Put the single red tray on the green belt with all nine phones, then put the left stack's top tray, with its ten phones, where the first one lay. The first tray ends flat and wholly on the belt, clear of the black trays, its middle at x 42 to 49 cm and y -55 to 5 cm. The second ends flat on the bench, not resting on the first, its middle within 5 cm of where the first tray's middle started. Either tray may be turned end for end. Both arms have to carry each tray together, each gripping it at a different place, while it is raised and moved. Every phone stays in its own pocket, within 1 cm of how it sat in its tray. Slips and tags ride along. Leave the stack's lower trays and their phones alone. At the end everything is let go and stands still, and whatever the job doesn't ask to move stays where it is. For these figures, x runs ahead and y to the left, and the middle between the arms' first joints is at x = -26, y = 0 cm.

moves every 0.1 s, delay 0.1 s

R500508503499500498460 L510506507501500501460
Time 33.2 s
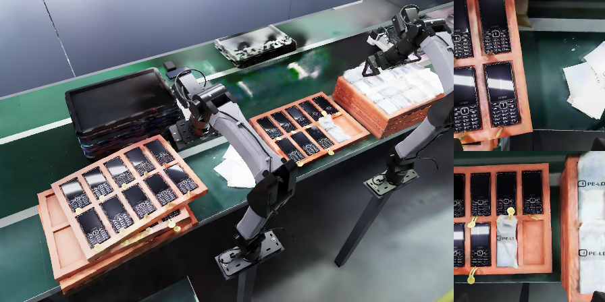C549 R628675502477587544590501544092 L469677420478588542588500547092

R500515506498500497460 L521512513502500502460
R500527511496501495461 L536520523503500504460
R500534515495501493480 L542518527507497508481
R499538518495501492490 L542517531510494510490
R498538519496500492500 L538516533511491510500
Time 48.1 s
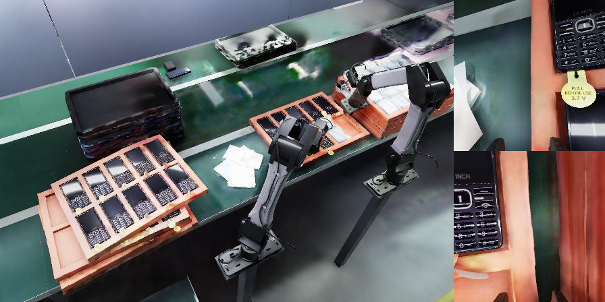C549 R630743524506591541590478538034 L544744472447565555584533543033

L500507499
L501507498
L502507498
L502507498
L501506498
R501502499 L502506501
R502504499501500500500 L503505503497500499500
R502505499 L508504505497500499500
R501504500 L511504507497500498500
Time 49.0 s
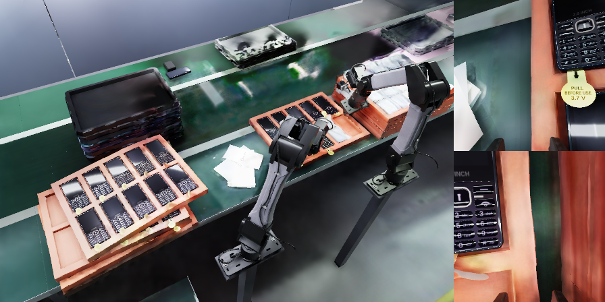C549 R630744523506591540590478538034 L544744472446564555584534542033

R501502502 L514505508498500497500
R501502503 L517505510500500495500
R501503502 L519505511501500493500
R501504501 L521506513502499492500
R501504501 L520505513503499491500
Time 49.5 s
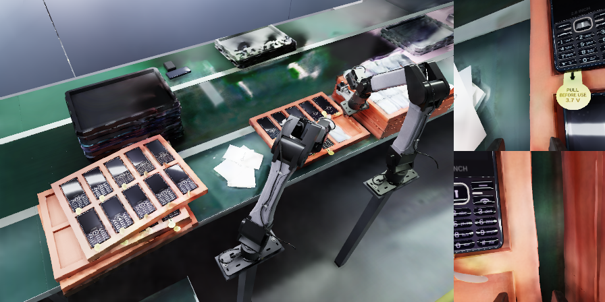C549 R630746523506591541590478538034 L545744473442563552581541541033

R501504501 L519505511503500491500
R501505501 L517505510505500487500
R501504502 L518507510507500484500
R501504502 L517509510509500481500
R501503502 L517510510510500478500
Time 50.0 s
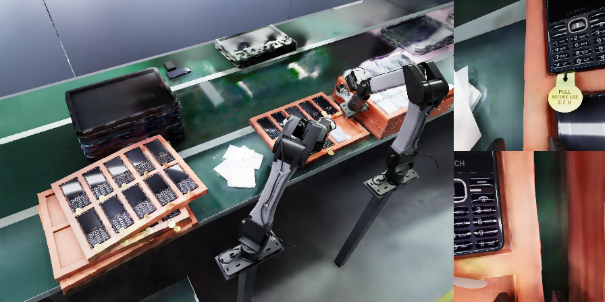C549 R630748523506591541590478538034 L546745473441562551581542542033

R501502501 L518511510511501475500
R501502501 L519513509510502474500
R501501501 L519514509509502472500
L518515509508502471500
L516516508506503471500
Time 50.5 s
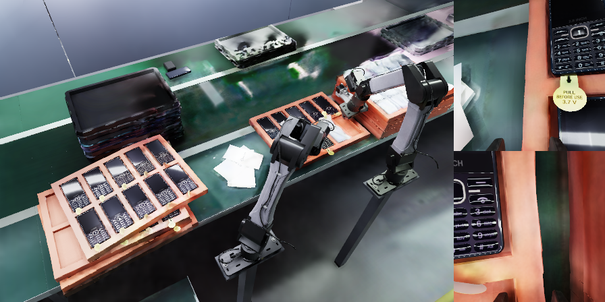C549 R630748524505591541590478538034 L545745473447561559584529546033

L514517506506503472500
L510517504505504473500
L507517502504504474500
L505515501501505478500
L503513500499505482500
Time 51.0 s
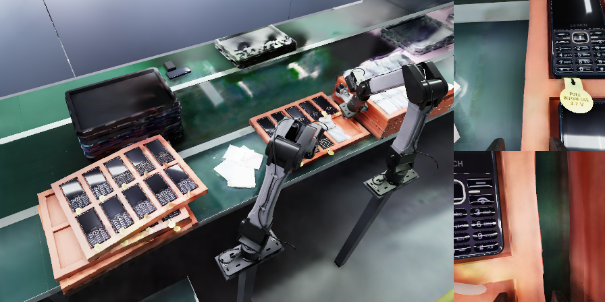C549 R630748524505591541590478538034 L545747473458563565587508549033

L504512499497504486500
L504511499496504489500
L504511499496504491500
L504511499496504491500
L504511499496504491500
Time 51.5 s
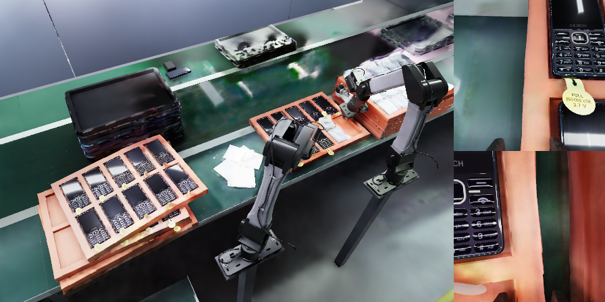C549 R630748524505591541590477538034 L545747473463564567588501548033

L504511499495504492500
L504511499495504492500
L504511499495504492500
L504510499495504492500
L504511499495504492500
L504510499495504492500
L504511499495504492500
L504510499495504492500
R498500500499500500466 L505509500495504492468
R495500499499500500466 L507508502496504493468
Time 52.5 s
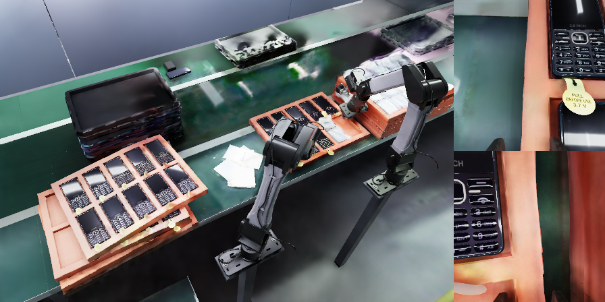C549 R630748524505591541590477538027 L545747473464564568588499547027

R493500497499500500479 L499504498495503496481
R490501496499500500479 L495501496495503496481
R486501494498500501479 L490498493495503496481
R481501491497499503490 L486496491495503496490
R477502489494497508490 L482494488495503496490
R473502487491494514490 L478491487495502497490
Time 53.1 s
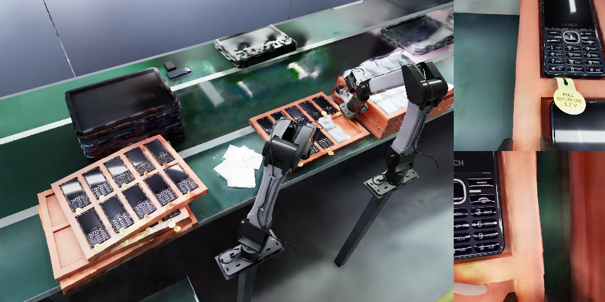C549 R629748523506591541590477538021 L546747474468565569589496546021

R471502487490493517490 L477491485495501498490
R469503486488491520490 L475490484494500499490
R469501486488491520490 L475489484494500500490
R469500486489492520490 L476488484494499501490
R471495487491493517490 L478486484495499502490
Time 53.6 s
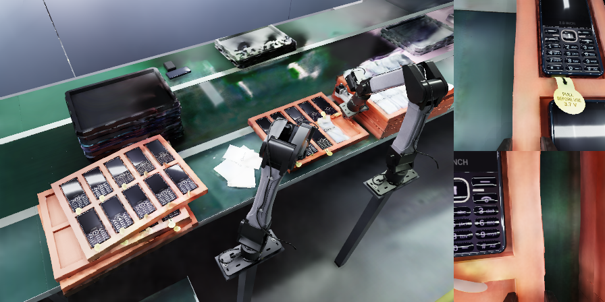C549 R628748523501593538590483541021 L544747473473567569590491543021

R472490488492494516490 L479483485495498503490
R473485489492494515490 L480481486495498503490
R475482490493495514490 L482479487496498504490
R477479493495495513490 L484478489497499504490
R478478495496496512490 L486477491498499503490
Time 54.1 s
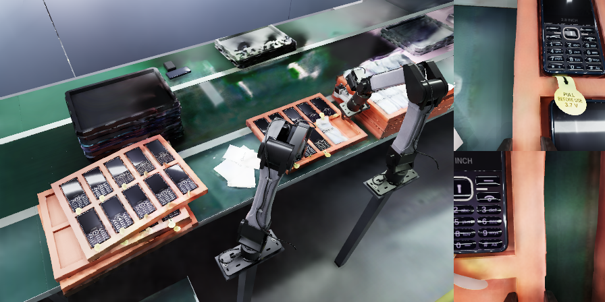C549 R626748521495594533589489543021 L542748472473569567590493544021

R479474498498496511490 L487475492499499503490
R480469500499497511490 L488472493
R480469501500497511490 L489473495
R481468503501497511490 L489473496501499503490
R481469505503497511490 L490474497502499502490
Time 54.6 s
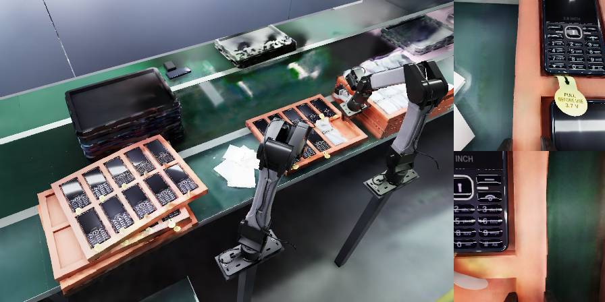C549 R626748518495596528589492544020 L541747470473571565590494544020

R480469506503497511490 L490474497502499502490
R480470506504497511490 L490474497502499503490
R480469507504497511490 L490474497502499502490
R481469507504497510490 L491475499503499502490
R482469509505497510490 L492477501503499502490
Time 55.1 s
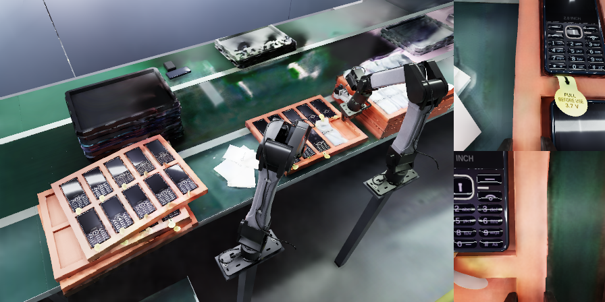C549 R625747517493597525589495545020 L540746469472572563590496544020

R484471511507498509490 L494482503504499502490
R488475512507499507490 L497487505504500502490
R492483511506500505490 L499492505504500502490
R493490509504500504490 L500496504503500503490
R495495507503500503490 L501498504502501502490
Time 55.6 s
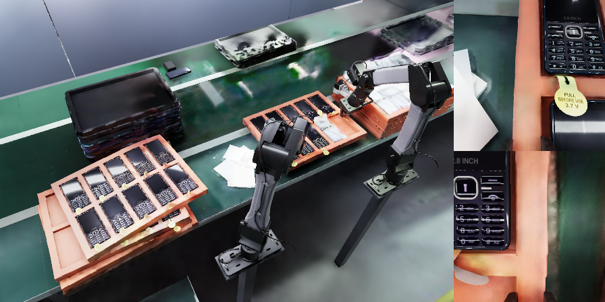C549 R622741518487595527589499546020 L538741468471571564589495546020

R496496506503500503490 L501499503
R496497506503500502490 L502500503
R497497505502500502490 L502500502
R498498504 L502501502
R498498503 L502502501
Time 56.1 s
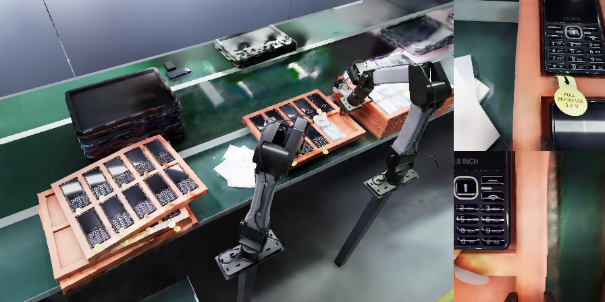C549 R621741519486595528588499547020 L538740469470570565589496546020

R499499502 L502503501
L503503500
L502503500
L502503500
R496500504 L499503503
R493500508 L497503506
R487500514 L491503512
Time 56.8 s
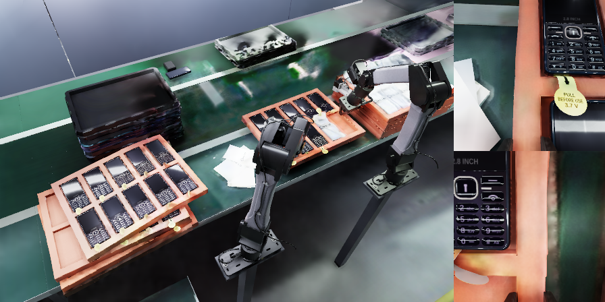C549 R621740519485594529588499547020 L537740470469569566589496546020

R482503518 L487505516
R476509523499500500490 L480507521497501500490
R474516525498501500490 L477510526495502500490
R472517528500501501490 L474510530494503500490
R470514530503501502490 L472509532495502499490
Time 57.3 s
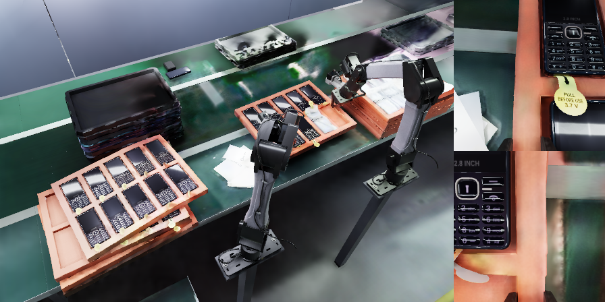C549 R612737529482593533588500548020 L529738478468567568588494547020

R473511528505501502490 L476507527495502499490
R472510530508500503490 L475505528496501499490
R470510533510500503490 L474504530497501499490
R472510532510499503490 L476504528497501498490
R468509536513499504490 L473503529
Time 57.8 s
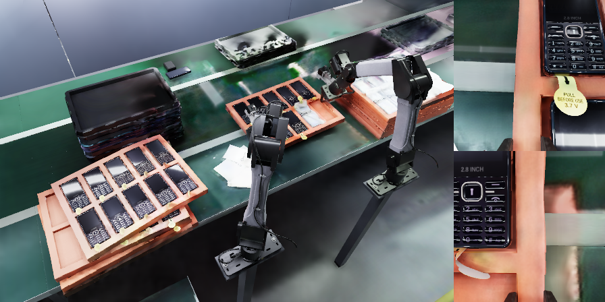C549 R602737538477589539589502546020 L519740488469568566589496546020

R467507538515499504490 L472501531
R470507537515499504490 L475500529
R467505539516498504490 L473500530
R465505541517498504490 L471499531498499498490
R468504539517498503490 L473499529
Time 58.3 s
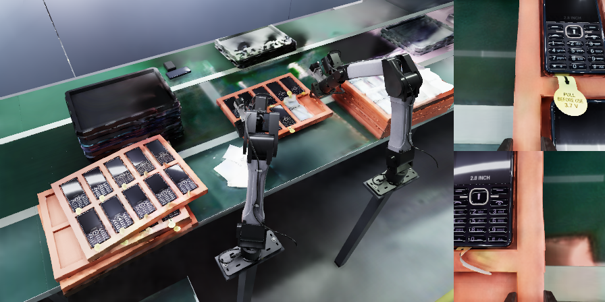C549 R591738550470581550589505546020 L507740500469569565589497546020

R466503541517498503490 L471498530
R465502542518498503490 L470497531
R468502540517498502490 L472497529
R466502541516498501490 L471497530
R465502542515499500490 L470497530
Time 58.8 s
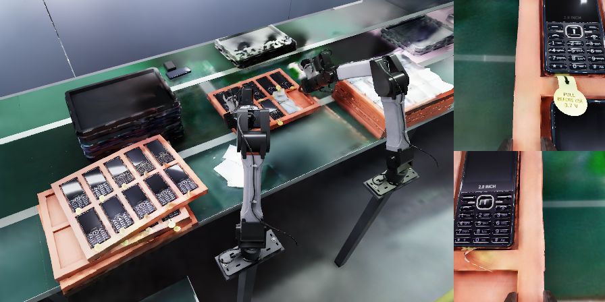C549 R581738560464574557588506547020 L497741510468570564588497547020

R472502537514499499490 L475496526500499498490
R474503535512500498490 L476496526
R475505533510500497490 L477496525
R474507536509500496490 L475497528
R474510533507501495490 L475499526
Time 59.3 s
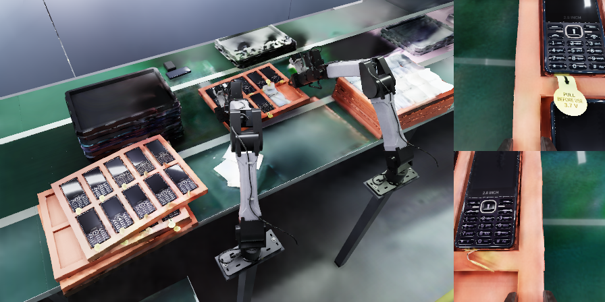C549 R568737573459567562587507550020 L486740521467570564587496549020

R478514528505501494490 L478501523
R481518525504502494490 L480503521
R484520523504502494490 L482506519
R486522521504502494490 L484507517499502498490
R491520516504502493490 L489505512
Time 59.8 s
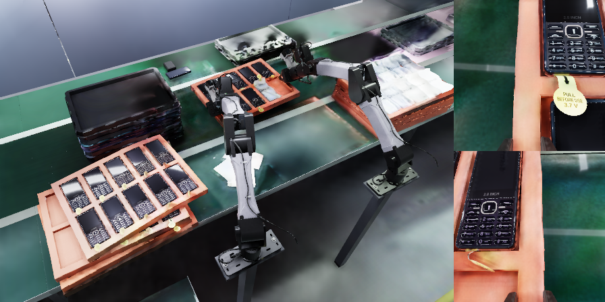C549 R560737581458566562586507550020 L479742529467569564587496550020

R493522513504502494490 L491507509
R495522511505502494490 L493507507
R495522512506502494490 L493507508
R496519511506502494490 L494504508
R497518510506502495490 L495503507
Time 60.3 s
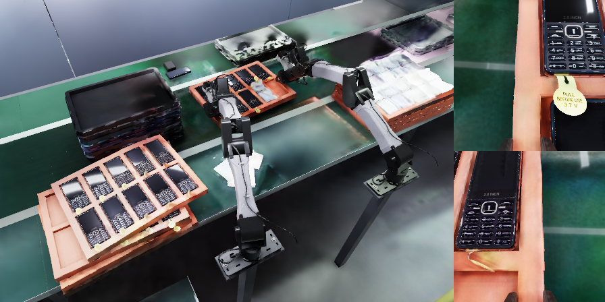C549 R558742584459568561586507550020 L477746531467571562587497550020

R499516509507502495490 L496502506
R499517509507502495490 L496503506
R499520509507502495490 L496506506
R499522509507502495490 L496508506
R499522509507502495490 L496508506
R499522509507502495490 L496508506
R499522509507502495490 L496508506
R499522509507502495490 L497507505
R500520509507502495490 L497507505
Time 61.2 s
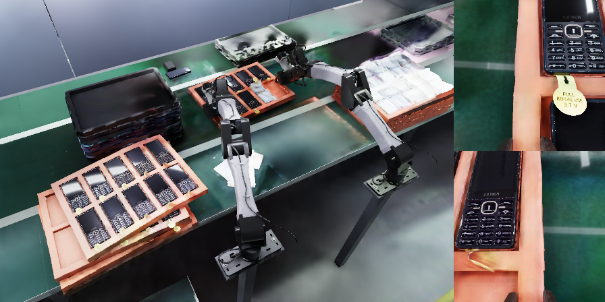C549 R557744584459568561586507551020 L476747531467571562587497550020

R502516507506502495490 L499506505502501498490
R504512506505502494490 L501505505502502497490
R506510505504502494490 L502504505502502497490
R507509504502502495490 L502504505502502496490
R507508503501501496490 L502504505502502496490
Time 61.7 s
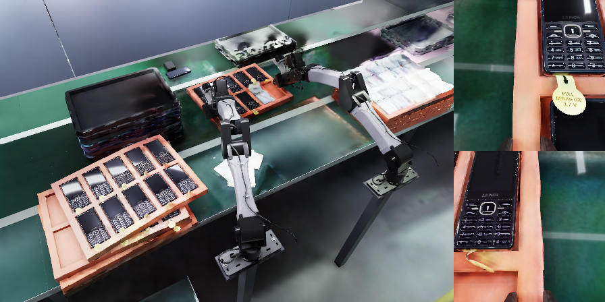C549 R555747585459565564586504551020 L475748531465570562587500550020

R508507502500501497490 L502504504502502496490
R508506501499501497490 L503504503502502496490
R509506500498502497490 L503504503502502496490
R508506500498502497490 L503504503502502496490
R508505500498502497490 L503504503502502496490
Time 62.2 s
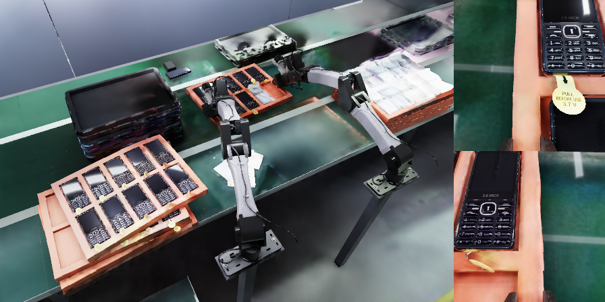C549 R555747586460564566586502551020 L474748532464570562587500550020

R507505499498501498490 L503504503501501496490
R505505499498501498490 L503504503502501496490
R504505498498501498490 L503503503502501497490
R504505498497501498490 L503504502501501497490
R504505498 L503504502501501497490
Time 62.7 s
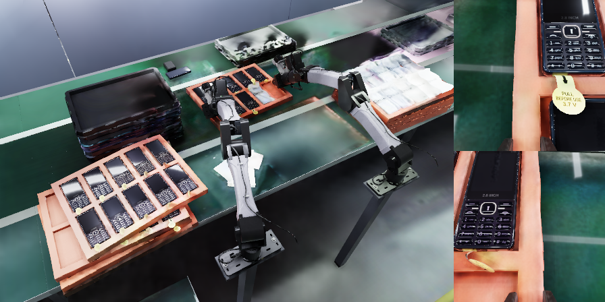C549 R555747586460564566586501551020 L474748532465570562587499550020

R504505498 L503504502501501497490
R504505498 L503504502501501497490
R504505498 L503504502501501497490
R504505498 L503504502501501497490
R504504498 L503503502501501497490
R504504498 L503504502501501497490
R503504498 L503503502501501497490
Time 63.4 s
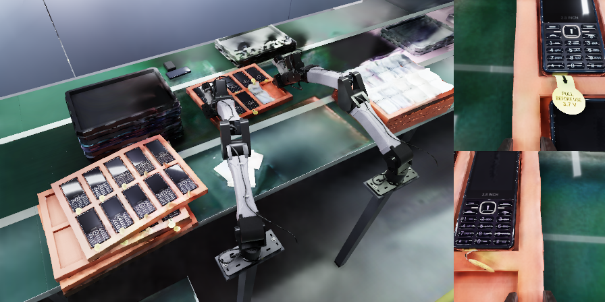C549 R555747586461565566586500551020 L474748532465570562587499549020

R503504499 L504504502501501497490
R503504498 L503504502501501497490
R502504499 L504503502501501497490
R502504499 L503504502501500497490
R502504499 L503504502501500497490
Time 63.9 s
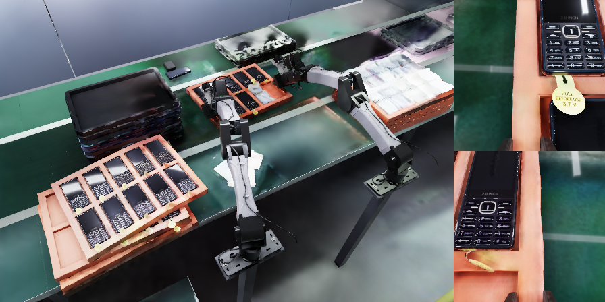C549 R555747586461565566586500551020 L474748532465570562587499549020

R502504499 L503503502501500497490
R502504499 L504503501501500497490
R502504499 L503504501501500497490
R502504499 L503504501501500497490
R501504499 L503504501501500497490
R501503499 L504503501501500497490
R501503499 L503504501501500497490
R502503499499500501528 L503504501501500497514
R501504499499500501528 L503504501501500497512
R501503499499500501523 L504503501501500497510
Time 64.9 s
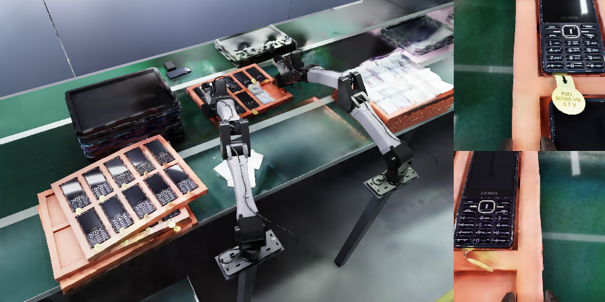C549 R557748586464566566587498549046 L472748533467569564588497548032

R492499496500498503500 L510504499
R489498495500498503500 L507502496498497500500
R490498496500498503500 L506502496498496500500
R490496496501498503500 L506502496498497500500
R490495497501498503500 L503502494498497500500
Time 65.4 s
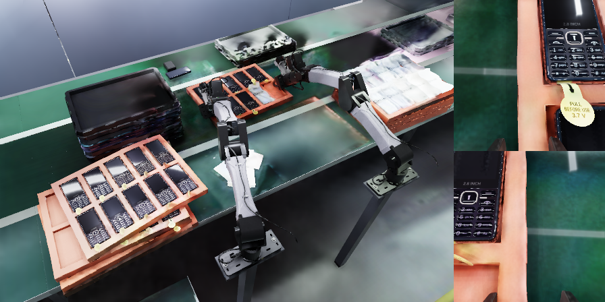C549 R558749586464567565587498549047 L472748533469569565588495547031

R490495496501498504500 L500501493
R489490496503498505500 L501497493500499501500
R490486496504498505500 L502492494501500502500
R493478497506499506500 L503485494503500503500
R494471496508499507500 L504478493504500504500
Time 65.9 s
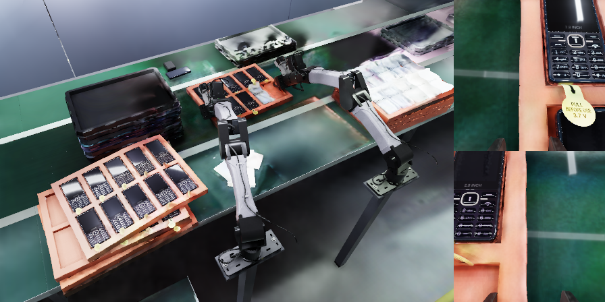C549 R558749586463565567587498549047 L472748533467566567587494548031

R496460493508499507500 L506467490505500505500
R498449491508499507500 L508456487504500505500
R496442483509496507500 L511447481503500504500
R492436477511494507500 L512438479504500504500
R486427464515490507500 L514424470505499504500
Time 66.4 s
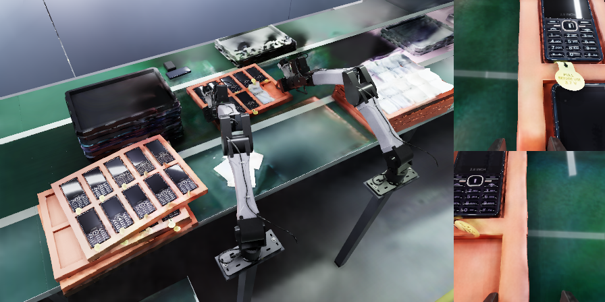C549 R562748580463565567587499549047 L476747527466566567588496548031

R478419455518486507500 L514413464507498505500
R468419444520482506500 L507408456508497505500
R460422442521480507500 L499409451508495505500
R457430441521479507500 L485420445507494505500
R457438440520478506500 L476432439505494505500
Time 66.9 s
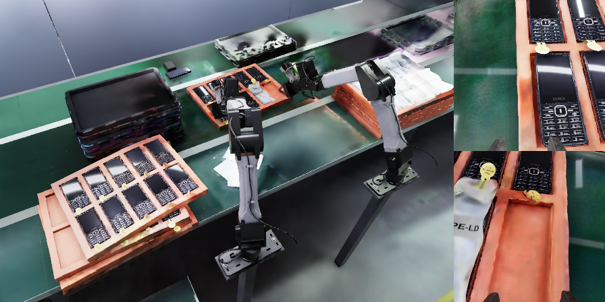C549 R560736558455560566579492561047 L485727511467565568589497545031

R458444438519478506500 L466446434503494505500
R457444437519478506500 L458453433502494505500
R457444436519478507500 L450458433501495505500
R457444436519479507500 L451461434501497505500
R458446436518479507500 L454466435500499505500
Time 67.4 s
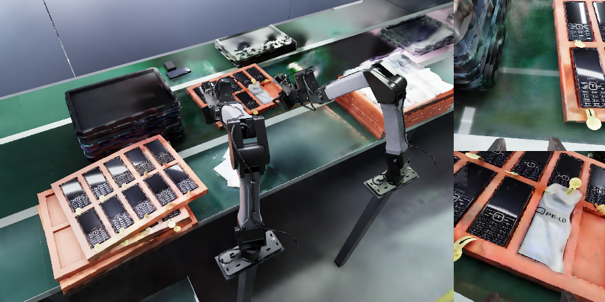C549 R548730532441554560561481577047 L475713487461564567586498551031

R459448436518480507500 L457471435499501504500
R461450437518481506500 L457474437499502504500
R463451436517482506500 L457477436498502504500
R464452437517482506500 L457480437497503504500
R465453436516483506500 L459481438497504503500
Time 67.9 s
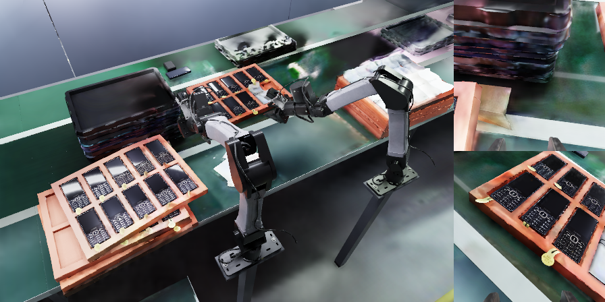C549 R533724502426548548536468588047 L452706462455562564582501557031

R466454436516483506500 L459483440497504503500
R467456436515483506500 L461484441497505503500
R467457436515483506500 L461485442497505503500
R467457436515484506500 L462485443497506503500
R466455435514484507500 L460482446498506503500
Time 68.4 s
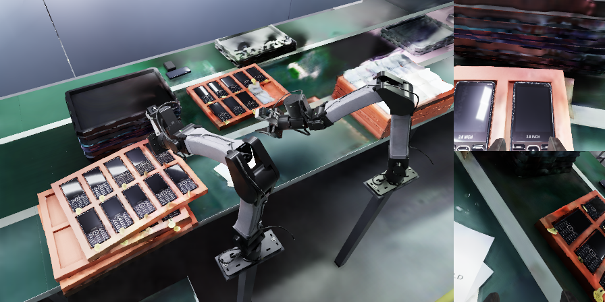C549 R522722475418546535512455588047 L431705440453564560580503559031

R463452435514483507500 L458477450498506504500
R461453436513483507500 L454477455499506505500
R462460436512484505500 L454483456498507503500
R463471435511484502500 L455489455497506502500
R464483434511484499500 L455488455497506502500
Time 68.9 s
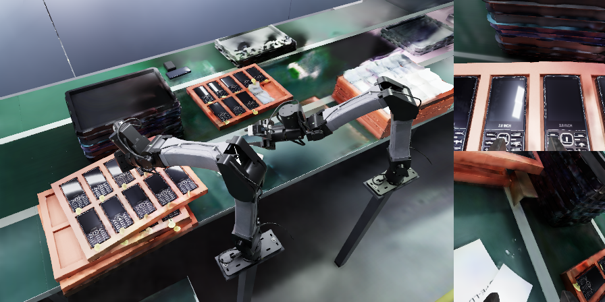C549 R510711452410538522497443582047 L411701422450563559579507560031

R465488433511484498500 L455487455498506502500
R465487433511484498500 L455487455498506502500
R464485432511484498500 L455489455498505501500
R464485433511484498500 L456491455498505501500
R463489433511484498500 L457494455498505500500
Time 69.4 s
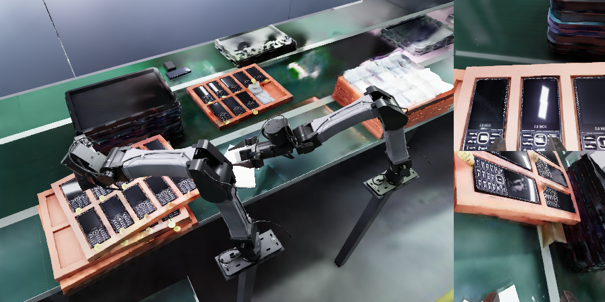C549 R496708426408540508477434572047 L387699405448563557579511560031

R463494434511484497500 L458496454499504500500
R462501443509486497500 L463502458499504499500
R463507452508488497500 L470507463499504498500
R467512467505491497500 L484515476499504497500
R470515478503494498500 L494522486500504497500
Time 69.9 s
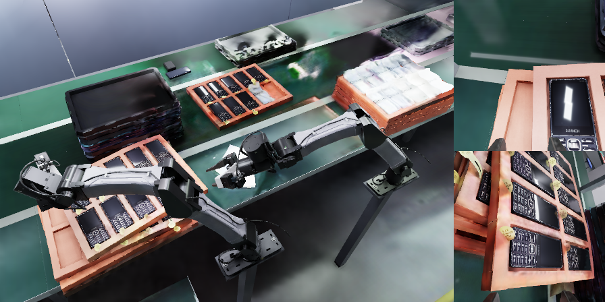C549 R479709405409541498466427559047 L365702389445562556578515560031

R478512484501495498500 L504520493501504497500
R484507486500496499500 L505516496501503498500
R491499487499496500500 L504510495
R495493488498496501500 L502502495
R498491488498496502500 L501496495501502502500
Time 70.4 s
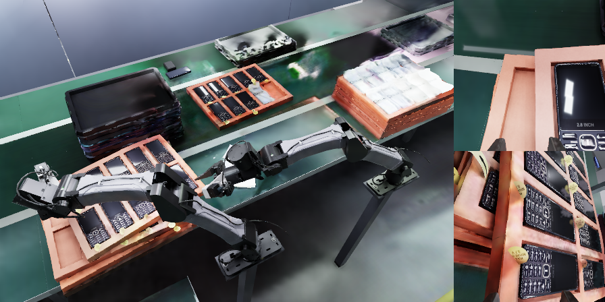C549 R472716404411545498462426556047 L364710388449565556580512559031

R498490488498496502500 L501496495501502502500
R498491488498496503500 L502496495
R498491488498496503500 L503497494
R497491488498496503500 L503497495
R497491490498497503500 L502495495
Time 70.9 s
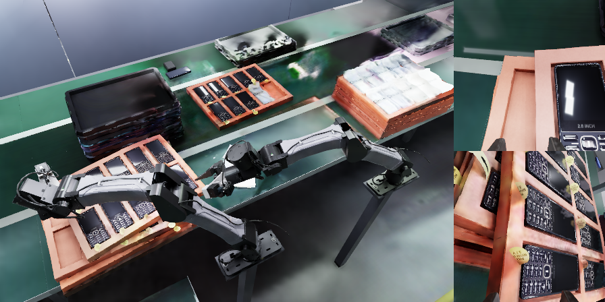C549 R472715403411545497461427556047 L364710389449565557580512558031

R498493492499498502500 L501494495
R500499494 L501494498
R500502497 L501494500
R500503499 L501495501
R500502501 L501495500
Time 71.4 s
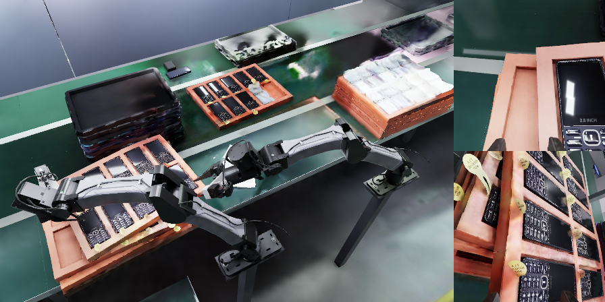C549 R471713400410543494461426556047 L364710387449564557581512558031

L501495500
R500499502 L501495500
R500499502 L501496501
L501496500
R500499502 L501495500
L501496500
L501496500
L501496500
L501496500
L501496500
L501496500
L501497500
L501498500
hold
